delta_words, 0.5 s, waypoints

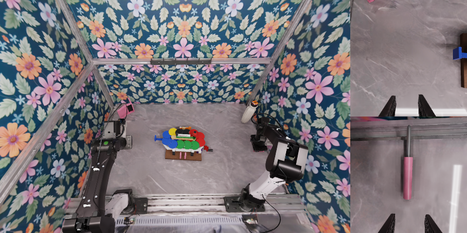R 516 826 422, 25 97 5, -4 6 -100, 35. L -259 671 384, -1 82 57, 100 0 2, 28. Camera 883, 0 77 64, 100 0 0

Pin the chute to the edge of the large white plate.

R right 11 down 29 away 4 tipaway 1 tipright 1 close 1 L right 0
